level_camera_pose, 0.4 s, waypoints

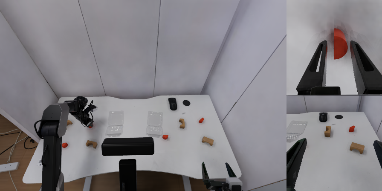R 298 649 177, 2 9 100, 100 2 -2, 92. L -358 860 496, 11 98 14, 80 0 -60, 31. Camera 891, 0 75 66, 100 0 0
R575662294502509600600502498092 L411715374511598514580500440031

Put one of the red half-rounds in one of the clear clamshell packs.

L411715374511598514580499440008
